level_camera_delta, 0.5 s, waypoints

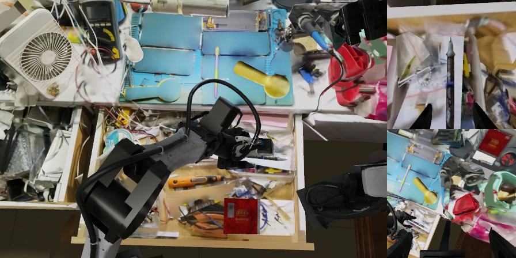R 252 563 372, -16 88 44, 95 2 31, 92. L 65 914 211, 63 77 -9, -13 -1 -99, 48. Camera 863, -9 95 30, 100 9 0

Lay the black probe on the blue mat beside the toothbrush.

R500500500 L502502503501500500499
